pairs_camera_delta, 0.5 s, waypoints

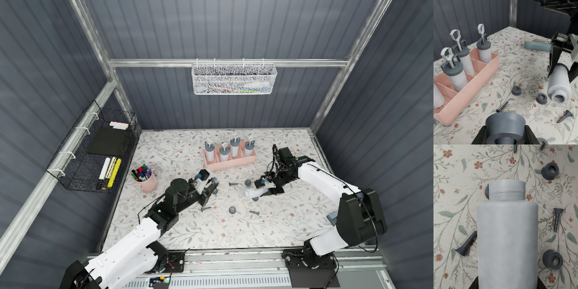R 198 208 845, -59 56 58, -30 -82 48, 43. L -16 156 758, 71 -30 64, 67 58 -47, 31. Camera 900, 0 -64 -77

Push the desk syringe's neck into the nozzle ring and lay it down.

R: position x=-21 y=-41 z=-3 rotation rx=-1.1 ry=-11.2 rz=+4.7 grip=-16 | L: position x=+50 y=+13 z=+14 rotation rx=-2.7 ry=+5.0 rz=+10.1 grip=-12
